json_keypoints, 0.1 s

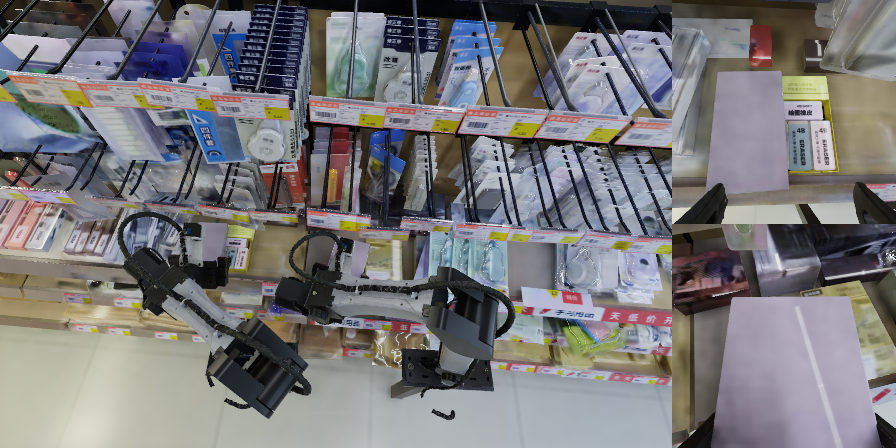R 195 23 93, 70 -21 -69, -24 -97 4, 85. L 204 346 104, 70 -8 -71, -3 -100 7, 86. Camera -126 40 924, 48 1 -88, 5 -100 1
{"right": {"points": [111.0, 47.6, 175.3, 207.6, 73.8, 90.8, 181.9, -28.0, 95.3]}, "left": {"points": [120.6, 355.0, 189.4, 202.5, 293.1, 107.8, 206.1, 398.8, 100.1]}}

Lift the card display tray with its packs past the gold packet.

{"right": {"points": [95.1, 11.1, 190.3, 192.9, 31.8, 107.4, 163.9, -63.1, 108.9]}, "left": {"points": [120.0, 321.3, 193.0, 191.8, 252.3, 108.6, 199.0, 354.2, 94.3]}}
